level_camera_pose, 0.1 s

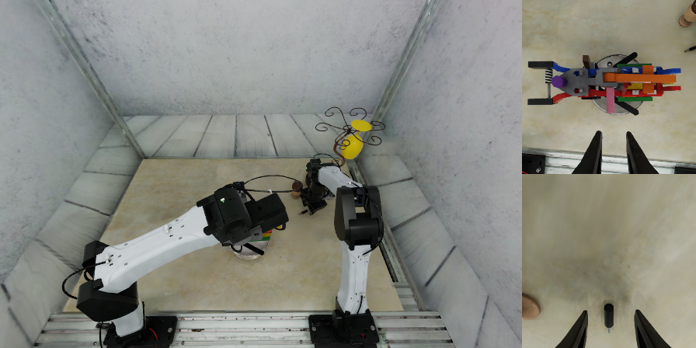R 209 766 472, -6 100 -1, 39 2 -92, 44. L -54 534 271, -6 87 48, 99 1 10, 19. Camera 792, 0 75 66, 100 0 0
R552692368494600499539502408044 L487633318494587548599501510019

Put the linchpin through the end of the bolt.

R552692368494600499540502408044
